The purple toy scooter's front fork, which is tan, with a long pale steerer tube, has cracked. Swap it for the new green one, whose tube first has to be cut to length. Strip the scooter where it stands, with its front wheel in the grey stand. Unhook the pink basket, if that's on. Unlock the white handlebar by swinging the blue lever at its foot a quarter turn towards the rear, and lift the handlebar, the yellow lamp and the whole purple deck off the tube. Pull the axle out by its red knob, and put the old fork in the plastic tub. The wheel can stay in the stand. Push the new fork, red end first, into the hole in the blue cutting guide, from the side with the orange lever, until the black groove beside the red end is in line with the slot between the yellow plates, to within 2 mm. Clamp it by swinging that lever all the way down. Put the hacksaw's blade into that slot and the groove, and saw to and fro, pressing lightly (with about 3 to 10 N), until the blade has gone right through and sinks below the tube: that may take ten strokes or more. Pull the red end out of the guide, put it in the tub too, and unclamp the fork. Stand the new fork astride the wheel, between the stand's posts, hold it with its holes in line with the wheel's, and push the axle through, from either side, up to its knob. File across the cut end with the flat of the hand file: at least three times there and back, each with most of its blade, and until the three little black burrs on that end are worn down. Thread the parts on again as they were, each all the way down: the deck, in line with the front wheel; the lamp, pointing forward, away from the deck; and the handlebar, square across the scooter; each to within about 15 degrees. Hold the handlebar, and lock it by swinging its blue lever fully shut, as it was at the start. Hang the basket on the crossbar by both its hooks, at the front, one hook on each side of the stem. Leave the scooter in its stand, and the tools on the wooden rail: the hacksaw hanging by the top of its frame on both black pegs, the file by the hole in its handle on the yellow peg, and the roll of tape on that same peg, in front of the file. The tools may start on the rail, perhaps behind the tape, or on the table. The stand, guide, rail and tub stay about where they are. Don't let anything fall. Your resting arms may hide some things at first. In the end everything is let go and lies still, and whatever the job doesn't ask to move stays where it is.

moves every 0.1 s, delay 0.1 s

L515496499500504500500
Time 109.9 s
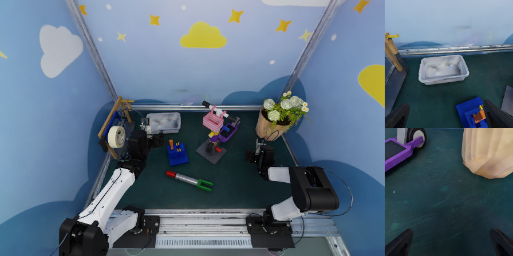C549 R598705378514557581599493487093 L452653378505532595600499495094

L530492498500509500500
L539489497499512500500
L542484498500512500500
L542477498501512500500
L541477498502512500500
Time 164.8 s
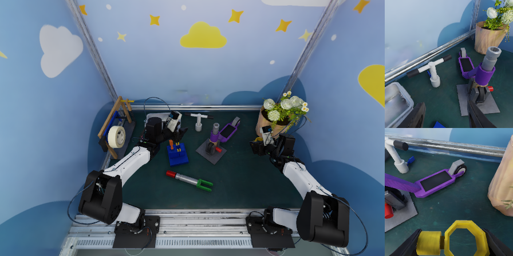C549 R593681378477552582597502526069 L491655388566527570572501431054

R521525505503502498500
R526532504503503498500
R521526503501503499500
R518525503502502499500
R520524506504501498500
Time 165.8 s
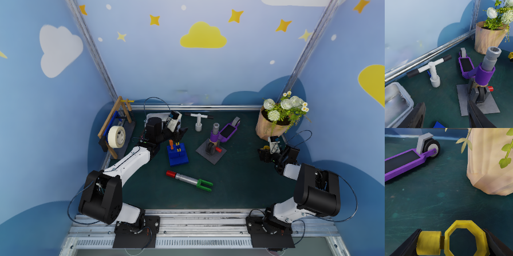C549 R610702380485552584599502516069 L491655388566527570572501431054

R516526507
R510519506503500498500
R505516505504499498500
R502514503503499498500
R501514501502499499500
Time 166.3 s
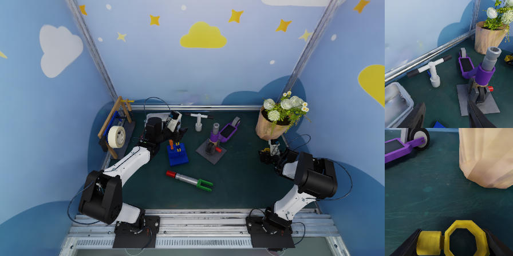C549 R614709382487552585599502514069 L491655388566527570572501431054

R500514499
R499514498
R498516496
R498516496
R498516496
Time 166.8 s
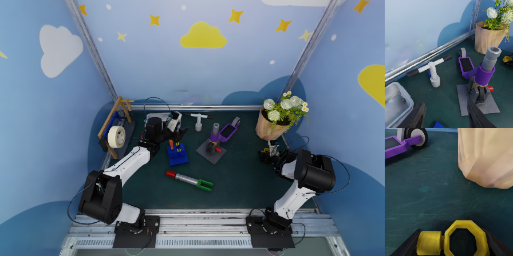C549 R614712383488550586599501514069 L491655388566527570572501431054

R498514495
R498511495
R498509495
R497509495
R497510494
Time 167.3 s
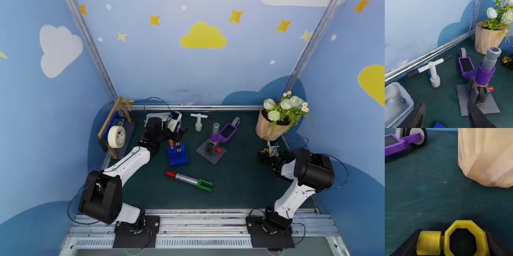C549 R615713384488549586599500514069 L491655388566527570572501431054

R497510494
R497509495
R499505497
R500502499
R500502499
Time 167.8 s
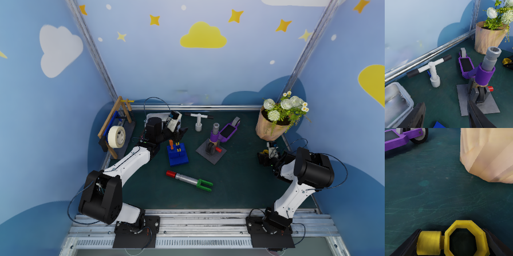C549 R614715382487550586599501515069 L491655388566527570572501431054

R500502499
R499502499
R500502499
R500502499
R500502499
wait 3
R500502499500500500524
R499502499499500500524
R500500500500500500516
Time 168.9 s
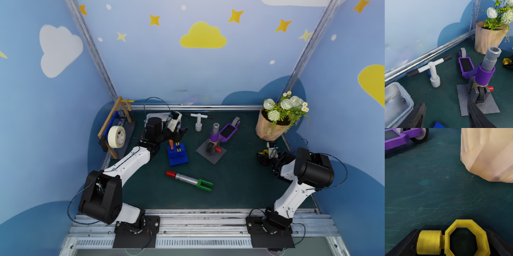C549 R614715382486551585599501515091 L491655388566527570572501431054

hold
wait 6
R501486496
R502474491
R495462486
R487457484
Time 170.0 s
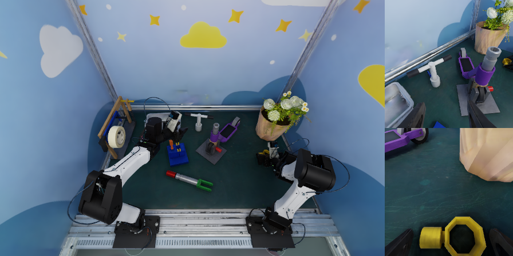C549 R615709380488550586599500513092 L491655388566527570572501431054

R471471484500500500500
R461485486498501502500
R455494487497502503500
R460492490498505503500
R465486493500508502500
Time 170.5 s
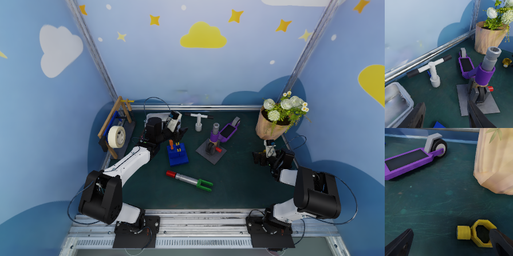C549 R597699375485549586598499517092 L491655388566527570572501431054

R467484494501509501500
R468485494501510501500
R469486493501511501500
R470486493501512502500
R471486494502513502500
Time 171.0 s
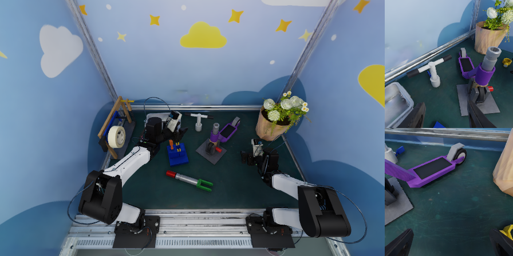C549 R579694373487548587599499516092 L491655388566527570572501431054

R472484495503513502500
R473480498504514501500
R473474501506515501495
R472469504508515502494
R472471504508516502500
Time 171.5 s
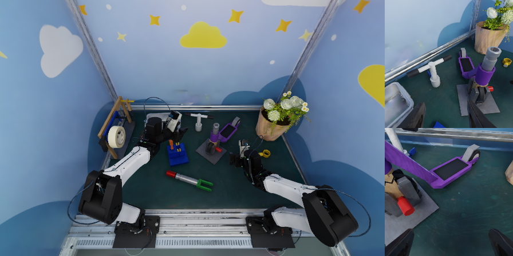C549 R563690370492547588599498510087 L491655388566527570572501431054

R472476504507517502493
R472477504507519502494
R472476505508519502500
R472475506510522502492
R472475508512523501494
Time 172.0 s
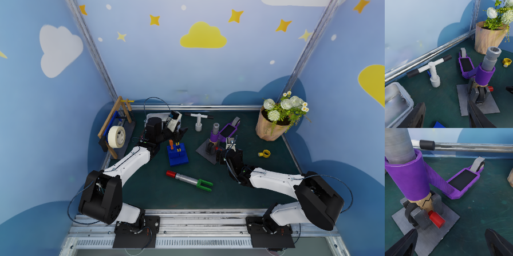C549 R546684371503542591600497498078 L491655388566527570572501431054

R477477507512523501495
R480478505511521501500
R484479503510520501500
R485481502509517501500
R488484500508515500500
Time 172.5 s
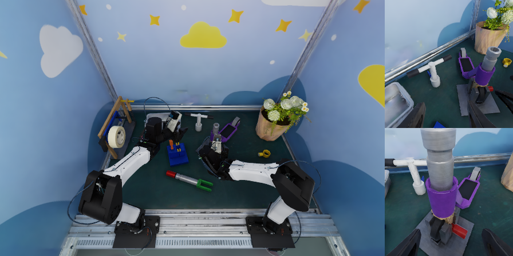C549 R532677374521532592598499478074 L491655388566527570572501431054

R493488499507513499500
R496490499506510498500
R500492502505508498500
R503493504504507498500
R503494507504506499500
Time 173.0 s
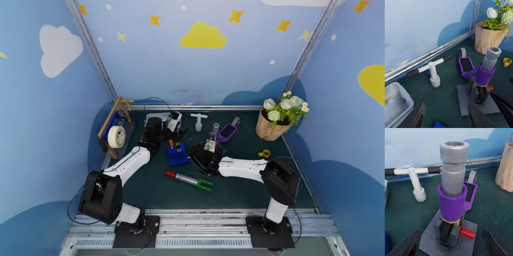C549 R529676375528529591596499471074 L491655388566527570572501431054

R502494509504505499500
R502494510504505499500
R502493511505505500500
R501491508505504500500
R500490505505503500500
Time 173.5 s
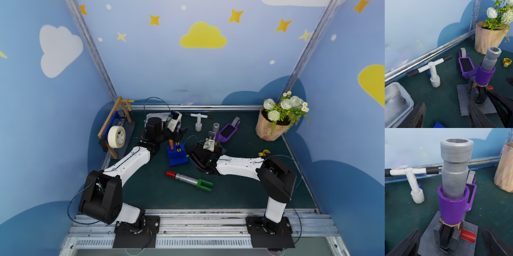C549 R529677377530529591595499469074 L491655388566527570572501431054

R500490503505503500500
R500491503504503500500
R501492503504503500500
R501492503504503499500
R501493502503502499500
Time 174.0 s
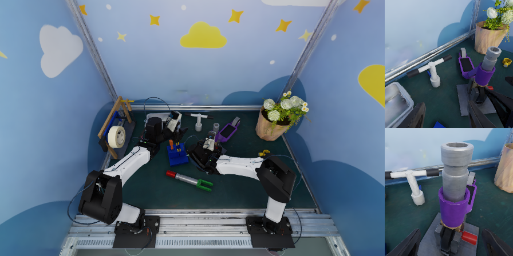C549 R529676378531527591595500468074 L491655388566527570572501431054

R500495502
R500497501
hold
hold
hold
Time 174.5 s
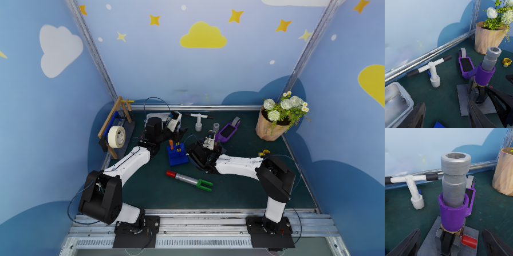C549 R529675378532525591594500467074 L491655388566527570572501431054

hold
R503502506
R505504512
R508506517
R507508518
R504510516
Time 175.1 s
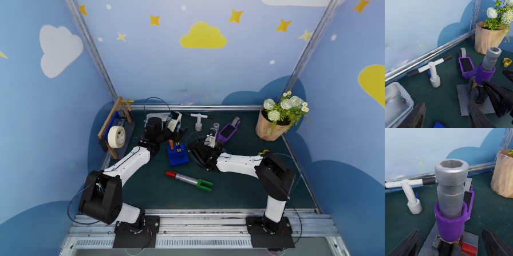C549 R532674383535523591593501464074 L491655388566527570572501431054

R502512513498497500500
R501513511498497500500
R500512506498496500500
R500511505498496500500
R500510505498496500500
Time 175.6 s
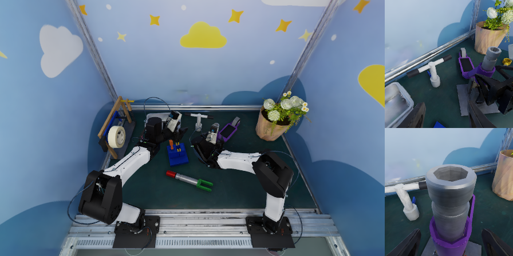C549 R534675388535522591593501464074 L491655388566527570572501431054

R500509506498497500500
R500511506498497500500
R500511506498497500500
R499509504498496500500
R498508501498497500500
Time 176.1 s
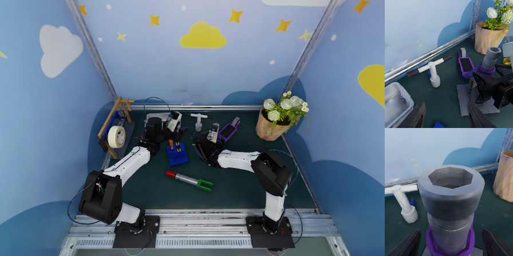C549 R535676391536522591593500463074 L491655388566527570572501431054

R497508499498497500500
R497509498497497500500
R497509498497497500500
R497509498497497500500
R498508498498497500500
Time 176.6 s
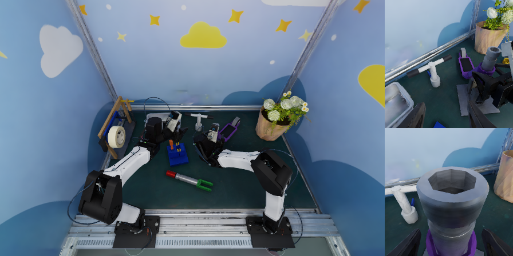C549 R535676391534523591593500465074 L491655388566527570572501431054

R499507498
R500505499
hold
hold
hold
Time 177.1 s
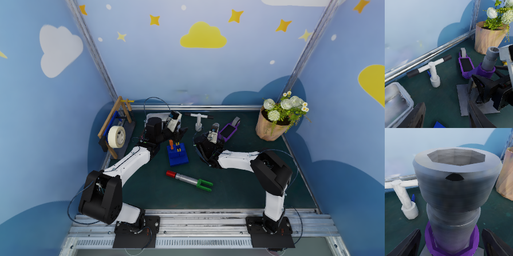C549 R535678390533524591594500466074 L491655388566527570572501431054

hold
hold
R500499500500500500460
R500499500500500500460
R501499500500500500460
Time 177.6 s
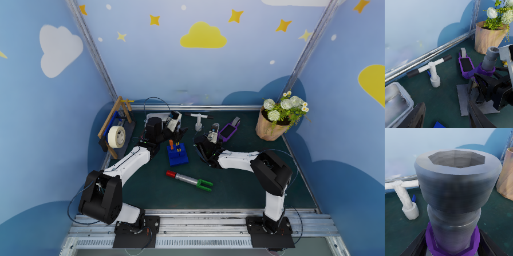C549 R535678391533524591594500466046 L491655388566527570572501431054

R501499500500500500460
R500499500500500500460
R500499500500500500460
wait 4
R500496500
R500493500
R500490500
R500487500
R500488500
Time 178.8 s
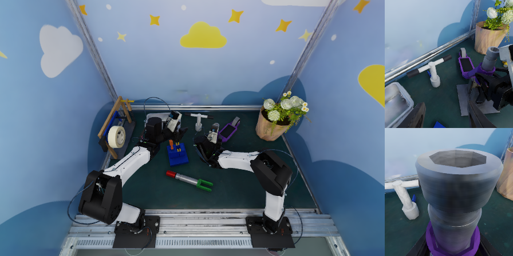C549 R535678391533524591594500466046 L491655388566527570572501431054

R500488499
R500488499
R500488500
R501488500
R501488500
R500488500
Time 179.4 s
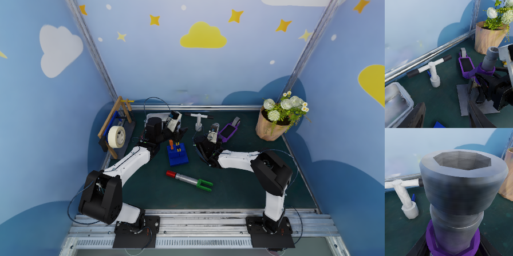C549 R535678390533525591594498467046 L491655388566527570572501431054

R500489500
R500490500
R501490500502501502490
R501491501502501502490
R501492501503502502490
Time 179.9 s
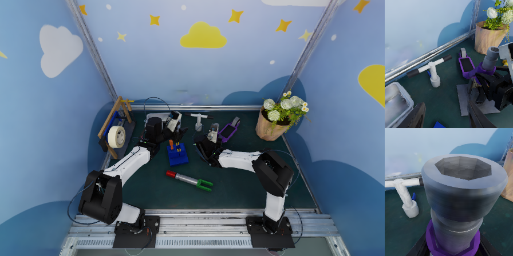C549 R534677390532526591595498468046 L491655388566527570572501431054

R501493501503502501490
R500493501503502501490
R501494501503502501490
R501497500
R501502500
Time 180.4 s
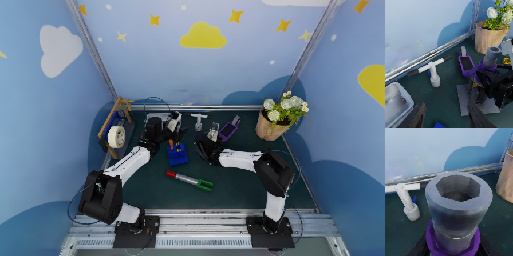C549 R535675391533524591594500466046 L491655388566527570572501431054

R501503500
R500504500
R500505500
R500505500
R500506500
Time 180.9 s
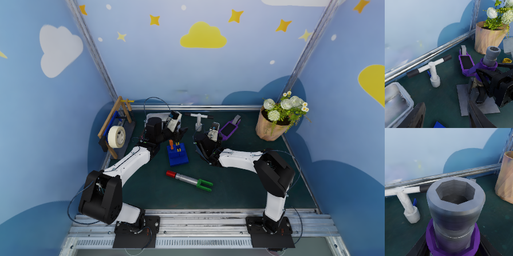C549 R535674391533523591594501465046 L491655388566527570572501431054

R500506500
R500506499
R500499500498499499490
R500492500
R501483500498499500490
R500473500
R499463501
R499457500500498502490
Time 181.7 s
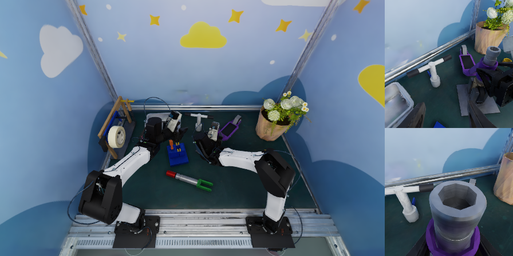C549 R535669391534524591594499465046 L491655388566527570572501431054

R500457500
R501460499
R501463499
R502463499498498500490
R502463499498498500490
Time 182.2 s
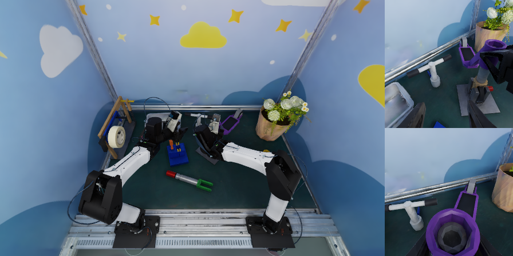C549 R534656391534523591594501465046 L491655388566527570572501431054

R502462498
R502462498498498500490
R502462497498498500490
R503472497498498500490
R503482497498498500490
